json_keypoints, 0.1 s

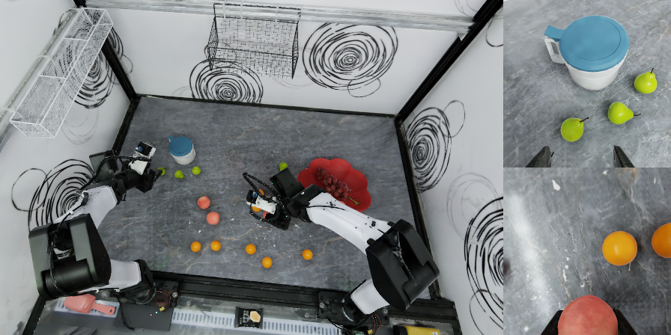R 244 -48 61, 8 36 -93, 97 -25 -1, 34. L 356 356 99, 70 -29 -66, -42 -90 -5, 48. Camera -38 4 896, 48 3 -88, 9 -100 2
{"right": {"points": [234.5, -91.6, 172.5, 218.0, -41.4, 61.5, 270.4, -54.6, 60.8]}, "left": {"points": [271.9, 390.5, 177.4, 341.2, 325.2, 96.8, 369.9, 386.9, 100.4]}}

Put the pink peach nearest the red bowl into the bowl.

{"right": {"points": [278.7, -141.5, 215.7, 262.6, -103.7, 101.0, 304.1, -109.4, 100.9]}, "left": {"points": [243.8, 349.9, 179.9, 275.1, 258.9, 98.5, 331.0, 311.1, 97.7]}}
